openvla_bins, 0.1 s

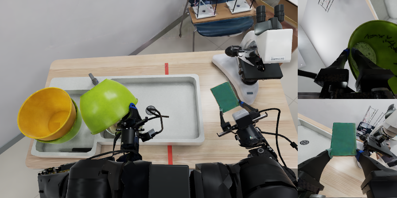R 287 22 694, -24 -75 61, 87 -45 -21, 55. L -62 21 677, -3 -86 50, -66 40 64, 5. Camera 864, -9 -43 -90

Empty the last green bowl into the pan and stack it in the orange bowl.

128 128 128 128 128 128 34 128 128 128 128 128 128 0
